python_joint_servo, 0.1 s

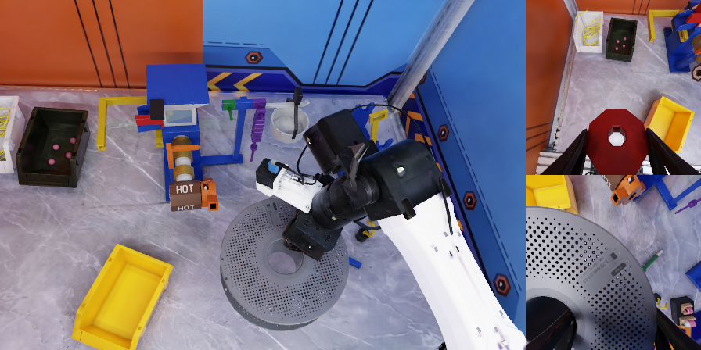R joints 26 88 105 -93 -8 -31, 246 -162 272, 16 21 -96, 83 -55 2, 76. L joints 8 56 83 -79 2 2, 212 327 299, 60 5 -80, 8 -100 0, 64. Camera 6 2 847, 50 -16 -85, -9 -99 14
right.servo_j([0.448, 1.540, 1.841, -1.626, -0.136, -0.538])
right.gripper.move(0.076)
left.servo_j([0.135, 0.983, 1.442, -1.371, 0.032, 0.041])
left.gripper.move(0.064)

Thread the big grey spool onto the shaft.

right.servo_j([0.450, 1.517, 1.783, -1.577, -0.172, -0.543])
right.gripper.move(0.061)
left.gripper.move(0.051)
